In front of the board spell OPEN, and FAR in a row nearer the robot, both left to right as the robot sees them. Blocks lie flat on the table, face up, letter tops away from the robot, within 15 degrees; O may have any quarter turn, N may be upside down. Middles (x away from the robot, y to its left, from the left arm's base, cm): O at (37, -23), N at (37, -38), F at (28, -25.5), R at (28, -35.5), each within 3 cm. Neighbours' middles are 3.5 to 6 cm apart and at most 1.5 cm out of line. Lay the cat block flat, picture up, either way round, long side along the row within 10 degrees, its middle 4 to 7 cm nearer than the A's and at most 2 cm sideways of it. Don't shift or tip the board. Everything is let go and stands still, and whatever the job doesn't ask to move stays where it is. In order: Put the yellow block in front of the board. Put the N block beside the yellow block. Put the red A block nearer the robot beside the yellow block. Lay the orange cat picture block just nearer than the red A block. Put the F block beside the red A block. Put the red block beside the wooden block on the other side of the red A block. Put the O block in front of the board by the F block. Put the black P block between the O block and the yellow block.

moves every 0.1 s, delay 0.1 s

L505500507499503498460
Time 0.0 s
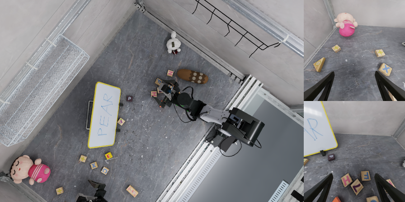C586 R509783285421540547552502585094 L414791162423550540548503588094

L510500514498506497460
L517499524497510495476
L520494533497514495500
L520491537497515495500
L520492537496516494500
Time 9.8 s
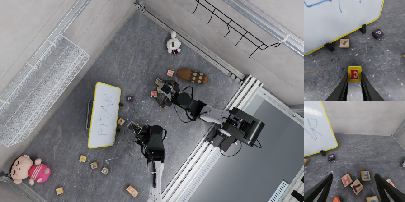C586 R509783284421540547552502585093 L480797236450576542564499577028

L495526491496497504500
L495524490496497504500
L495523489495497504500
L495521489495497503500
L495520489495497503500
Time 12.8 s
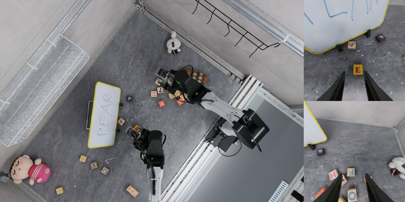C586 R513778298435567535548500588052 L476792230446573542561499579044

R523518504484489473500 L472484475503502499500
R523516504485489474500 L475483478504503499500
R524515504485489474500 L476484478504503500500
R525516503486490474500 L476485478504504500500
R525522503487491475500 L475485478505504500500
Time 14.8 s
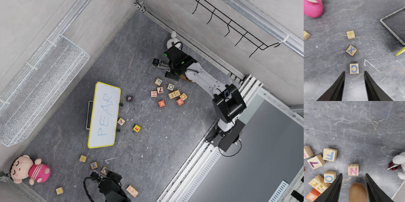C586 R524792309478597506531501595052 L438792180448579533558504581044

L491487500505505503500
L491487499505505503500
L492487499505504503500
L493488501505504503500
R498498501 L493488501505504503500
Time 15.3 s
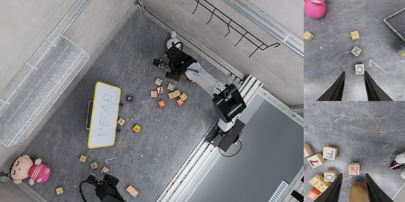C586 R524792308479598505531502595052 L435791177449579534559504580044

R498498501 L493488500505503503500
R498498501 L492488499505503504500
R498498501 L494487502505503504500
R498498501 L495487504506503504500
R498498501 L496486506506503504500
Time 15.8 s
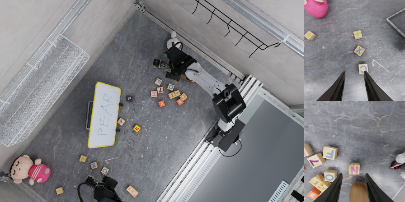C586 R525792308479598504531502595052 L433792175449579534560505580044

R498498501 L496486506506503504500
R498499501 L495486506506503504500
R498499501 L495486506506503504500
L496488506505502503500
L498493505503502502500
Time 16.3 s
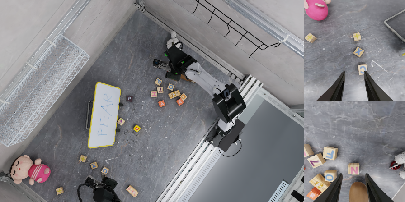C586 R524792309479598505531502595052 L433790176448577537561503579044

L499497503
hold
hold
hold
hold
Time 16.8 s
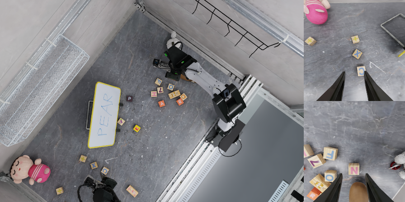C586 R524792309478598505531502595052 L432788177448576539562502578044

R501506500
R501511499501502501500
R502518499
R503524498
R502522498
R501519499
R501512499
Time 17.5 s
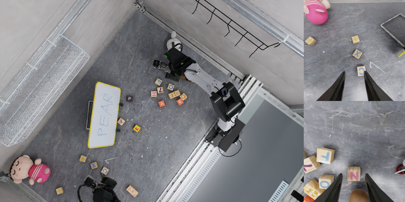C586 R524797308478597505531502595052 L432788177448576539562502578044

R502508499
R502506498
R503506497
R504506496
R504506496
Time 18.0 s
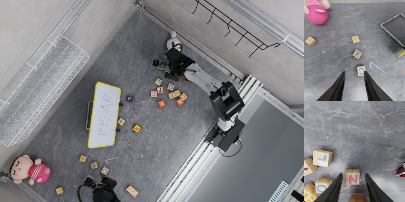C586 R524799309477597507531501595052 L432788177448576539562502578044

R503505496498501499460
R501502499499500499460
R501501500500500500468
R501501500500500500472
R501501500500500499472
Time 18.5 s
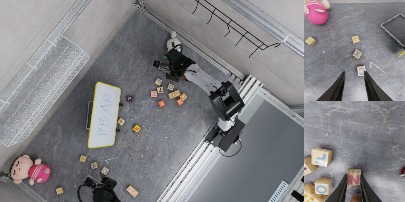C586 R524800308477597506532502595028 L432788177448576539562502578044

R501501500500500499472
R501495500
R501490500
R501482499
R500474500
R499475502
R498477504
R498480503
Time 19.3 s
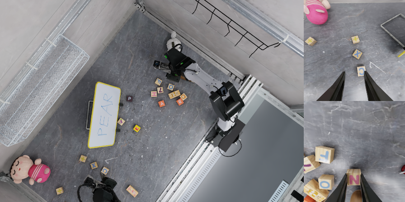C586 R525798308479598503532503595029 L432788177448576539562502578044

R498481504503500502490
R497481505503500502490
R496481505503500503490
R497483505503500503490
R498487503503500502490
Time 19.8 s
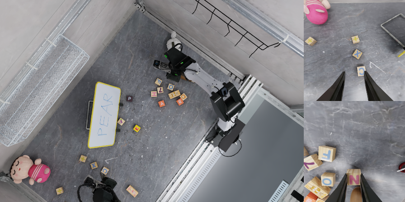C586 R525795308479598504532503595029 L432788177448576539562502578044

R499495501
hold
R500502500
R500502500
R500502500
R500502500
hold
hold
R500502500
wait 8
R497497495500501500507
R494492490
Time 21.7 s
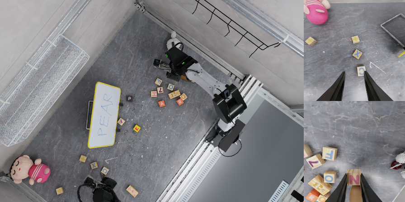C586 R525793308478597506532502595029 L432788177448576539562502578044

R489490480500503500500
R484488471500505500500
R482488464500506500500
R484490461500508500500
R486494462500509500500
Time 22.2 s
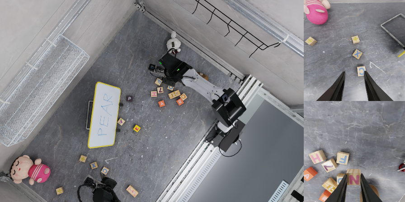C586 R518791300478597506533502594029 L432788177448576539562502578044

R487496464500510500500
R486496466500510500500
R484495467501510501500
R484495468502510501500
R484495467502511502500
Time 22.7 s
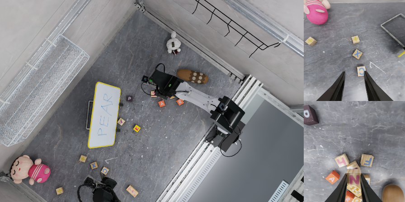C586 R510791285480598506539502592029 L432788177448576539562502578044

R484494468502511502500
R484494469502511502500
R484494469501511502500
R483494470502511502500
R482494470502511502500
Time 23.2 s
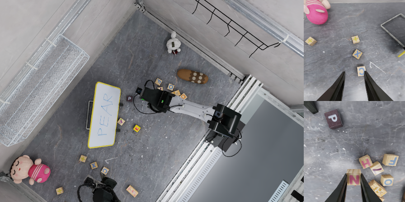C586 R502791270481598508546502589029 L432788177448576539562502578044

R480493471502511502500
R480496471501511501500
R483500471501511499500
R485504470501510498500
R486504470501510498500
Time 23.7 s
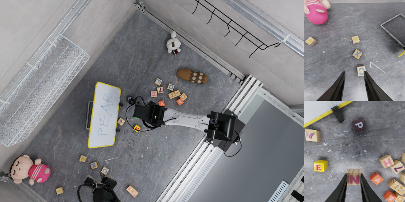C586 R493789256478597510553503585029 L432788177448576539562502578044

R492503481501509498500
R494507486501508498500
R495510489502508498500
R494513489502507498500
R496510491502505499500
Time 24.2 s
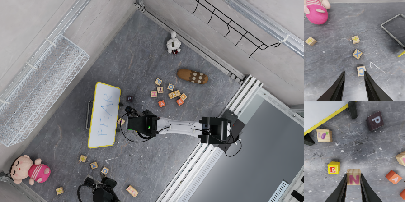C586 R488792247480597511559503581029 L432788177448576539562502578044

R498509495502503500500
R498508501502503501500
R498511503503502501500
R500514503502502500500
R503515503502501499500
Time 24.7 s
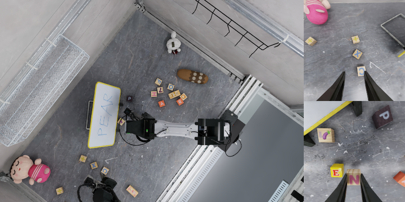C586 R486794244480597511561503579029 L432788177448576539562502578044

R504515502502501498500
R504516502502501498500
R504515502
R505513502
R505510502
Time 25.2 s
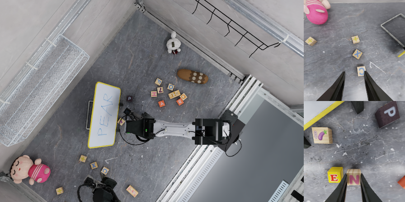C586 R486797244480597511561503579029 L432788177448576539562502578044

R505508502
R505508502
R506508502
R506508502502501498500
R505507502
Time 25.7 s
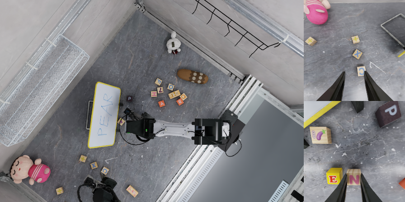C586 R487798245481597512561502579029 L432788177448576539562502578044

R502504501
hold
hold
hold
hold
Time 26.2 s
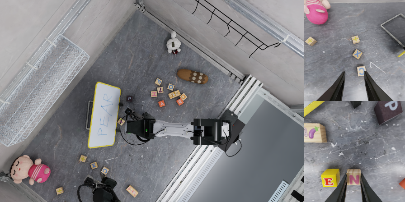C586 R487800245481597514562501579029 L432788177448576539562502578044

hold
R501500500500500500514
R501500500500500500512
R501500500500500500507
hold
hold
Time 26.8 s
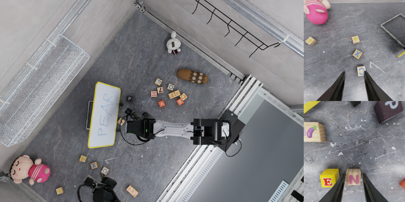C586 R488800245482597514562501579041 L432788177448576539562502578044

hold
R498491500500500503500
R496484500500500505500
R494473500500500508500
R491462500500500511500
R494457503500502510500
R498459506499504507500
R510469513498509501510
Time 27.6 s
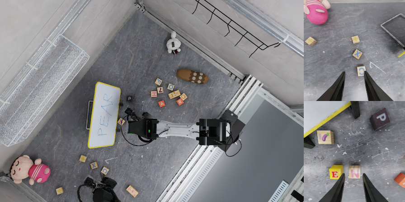C586 R487793245476596514562504578041 L432788177448576539562502578044

R518476518496513496510
R523479523495516495506
R525480525494517495500
R526481522493517495500
R526482519492516496500
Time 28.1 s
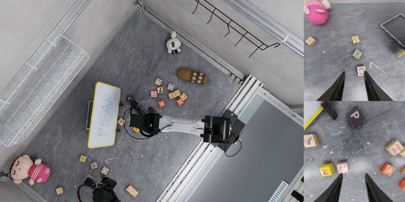C586 R494790252485598514574501568051 L432788177448576539562502578044

R525484518491516496500
R525484517491516496500
R525486516490516496500
R525487515490515496500
R523488514491514497500
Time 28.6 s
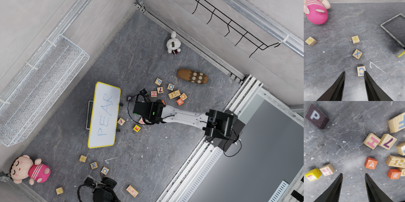C586 R504790261497600507587499549051 L432788177448576539562502578044

R520489512492513498500
R517490508493510499500
R514493505493508500500
R512495502494506500500
R511497501495505500500
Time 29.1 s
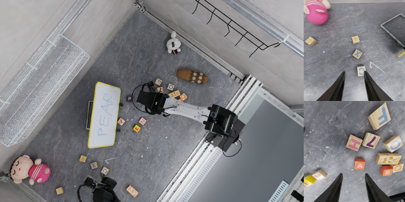C586 R509790266500600502593499537051 L432788177448576539562502578045

R509497500496504500500
R506498499496503501500
R504499499497502501500
R503501499497502502500
R501499500498501502500
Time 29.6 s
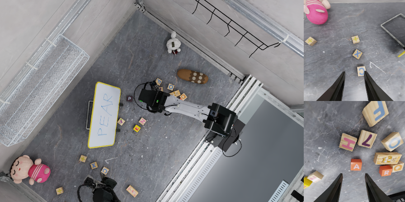C586 R511792266502600500593499536051 L432788177448576539562502578045

R501497500498501502500
R500495501498501502500
R501495500498501502500
R501495500498501501500
R501495500498501501500
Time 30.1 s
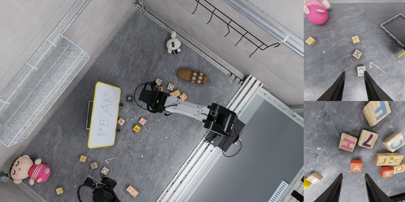C586 R511793266501600499594499535051 L432788177448576539562502578045

R501495500
R501495499
R501495499
R501495499
R500496500
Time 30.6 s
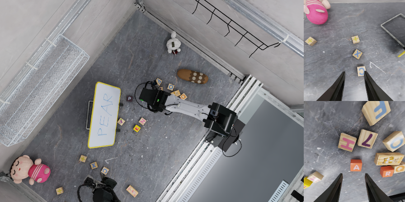C586 R511792266500600498594500534051 L432788177448576539562502578045

R500498500
hold
hold
hold
hold
hold
R499499501
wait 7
R501505504500502500500
R502510506500503500500
R502518506
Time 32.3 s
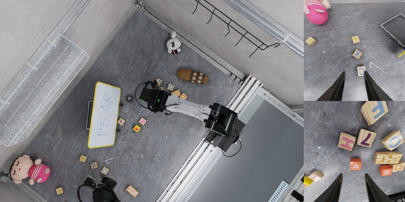C586 R512792267500600498594501533051 L432788177448576539562502578045

R501526503
R503529499
R504529498
R503525498
R504522497499500497500
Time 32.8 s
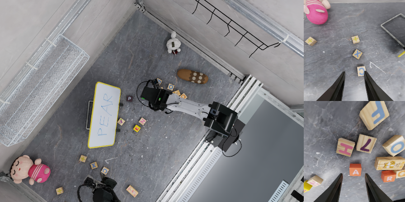C586 R511795268497600499595503532051 L432788177448576539562502578045

R505519497498500497500
R506518497498500496500
R506517497498500496500
R506517496498501496500
R506515496498500496460
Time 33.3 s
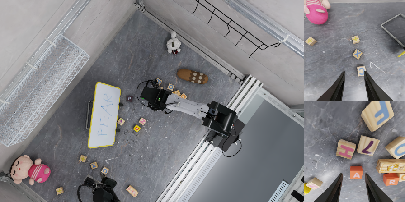C586 R511797268497600499595503532051 L432788177448576539562502578045

R504509497499500498460
R501503499500500500469
R500503499500500500473
R501502499499500499473
R502502498499500499473
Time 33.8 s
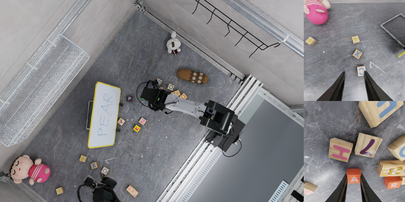C586 R512799268500600498595501532028 L432788177448576539562502578045

R501497498
R501492499
R500484499
R500476499
R500476499
R497478500
R497481501
R497482501
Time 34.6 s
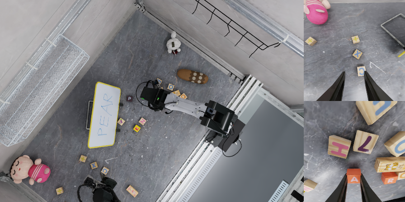C586 R513798267503600496595499532028 L432788177448576539562502578045

R495482502501500503490
R495483502502500504490
R495484502502500504490
R497488501
R498494501
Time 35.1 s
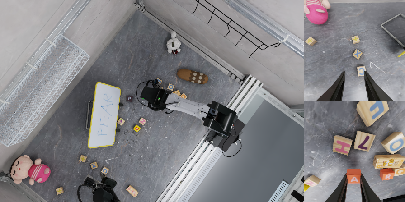C586 R512794268500600497595501532028 L432788177448576539562502578045

hold
R501502500
R501502500
R500502500
R500502500
hold
R500502500
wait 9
R499497495500499499507
R497491491500497499500
R494489482500494499500
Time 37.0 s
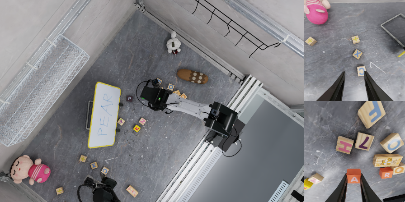C586 R512793268499600498595501532028 L432788177448576539562502578045

R490487474500492499500
R487489470500490500500
R488491469500490500500
R488493471500491499500
R488494471500491499500
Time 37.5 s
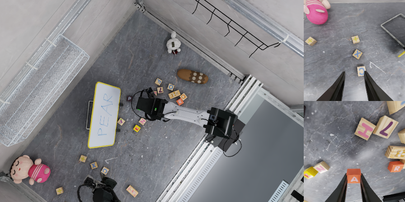C586 R507790256499600498589502545028 L432788177448576539562502578045

R487496471500491499500
R489499470500491498500
R490500470500491497500
R489500471500491498500
R489499471500491498500
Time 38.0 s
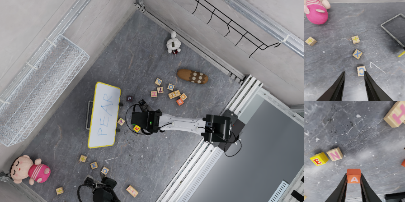C586 R501789243499600498582502557028 L432788177448576539562502578045

R489499471500490498500
R489499471500490498500
R489500471500490498500
R490500471501490498500
R490501471501490498500
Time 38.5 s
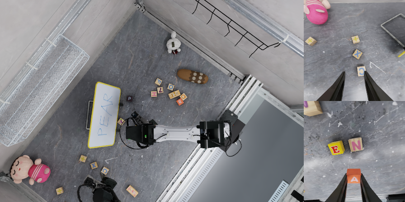C586 R496789232499600497575503566028 L432788177448576539562502578045

R490502471501490498500
R490504472501490497500
R491509475501491497500
R494512480501492497500
R497512485501493498500
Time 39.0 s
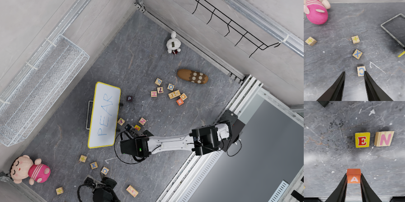C586 R490791220499600497566502575028 L432788177448576539562502578045

R498513492501495498500
R496512496500496500500
R496512498500497500500
R497512499500497500500
R499512500
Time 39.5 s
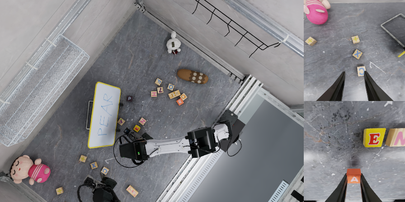C586 R490795217500600497564502577028 L432788177448576539562502578045

R501514500501497499500
R503516500501497498500
R503516500501497498500
R503513500501497498500
R503510500501497498500
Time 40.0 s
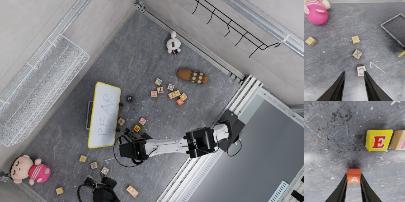C586 R489797217500600497564502577028 L432788177448576539562502578045

R503508500501497498500
R503507500501497498500
R503507500501498498500
R503507500501498498500
R503506500
R503504500
